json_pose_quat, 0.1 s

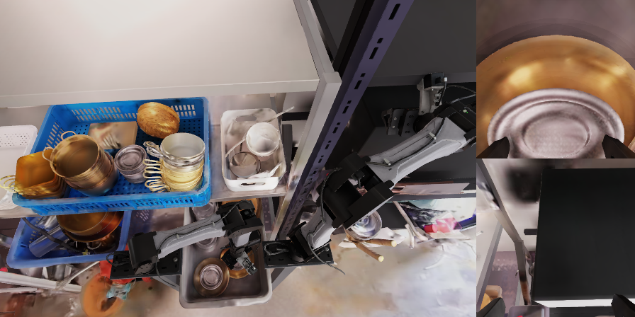R 270 -505 773, 84 -1 -54, -1 -100 1, 92. L 80 -47 33, -11 -1 -99, -64 77 6, 81. Camera -175 -36 1307, 53 -3 -85, -7 -100 0
{"right": {"position": [0.270, -0.505, 0.773], "rotation": [0.006, 0.876, -0.003, 0.481], "gripper": 0.092}, "left": {"position": [0.080, -0.047, 0.033], "rotation": [0.056, 0.340, -0.939, -0.013], "gripper": 0.081}}

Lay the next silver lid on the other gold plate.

{"right": {"position": [0.270, -0.504, 0.773], "rotation": [0.005, 0.876, -0.003, 0.482]}, "left": {"position": [0.079, -0.048, 0.034], "rotation": [0.056, 0.340, -0.939, -0.012], "gripper": 0.092}}
